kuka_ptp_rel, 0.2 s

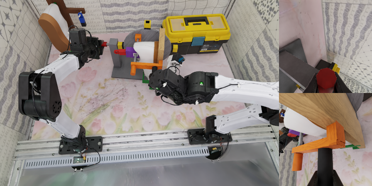R joints 76 66 65 -45 41 85, 184 -47 265, 76 33 -56, -14 -76 -63, 23. L joints -9 92 62 0 13 -89, 462 188 186, 78 -38 -50, 51 -9 86, 26. Camera -192 26 833, 48 -2 -88, -7 -100 -2

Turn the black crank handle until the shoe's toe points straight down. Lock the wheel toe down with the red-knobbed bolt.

R: PTP_REL {A1 0.04, A2 0.70, A3 0.71, A4 0.05, A5 0.13, A6 -0.04}
R: GRIP(0.0)
L: PTP_REL {A1 -0.05, A2 -0.02, A3 -0.01, A4 0.01, A5 -0.22, A6 0.00}
L: GRIP(0.0)
